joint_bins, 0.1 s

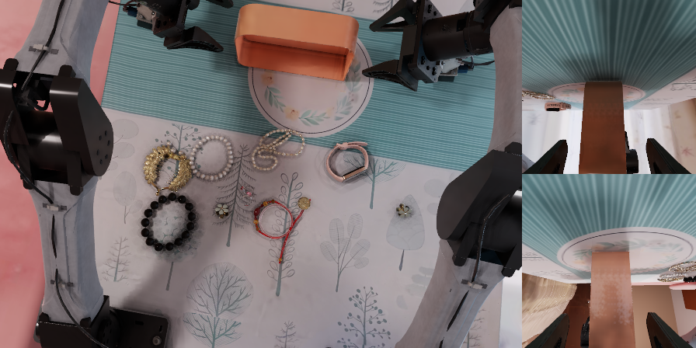R joints -3 146 134 -80 -48 86, 487 -116 80, 0 74 -67, -100 0 1, 71. L joints 3 147 135 -82 47 -85, 487 121 79, -1 -73 -68, 100 -1 0, 72. Camera 173 3 751, 14 3 -99, 18 -98 0

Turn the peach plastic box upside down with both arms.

130 127 123 133 129 131 200 126 124 118 139 128 123 200
